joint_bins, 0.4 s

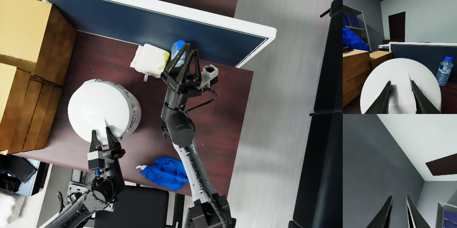R joints 33 131 105 73 27 106, 540 -3 427, 76 -4 65, 52 63 -58, 29. L joints -40 73 17 72 -65 15, 304 207 244, 89 44 12, 45 -89 0, 39. Camera 375 6 836, 6 0 -100, 22 -97 1

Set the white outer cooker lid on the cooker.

128 128 128 128 128 128 81 130 110 142 56 130 93 0
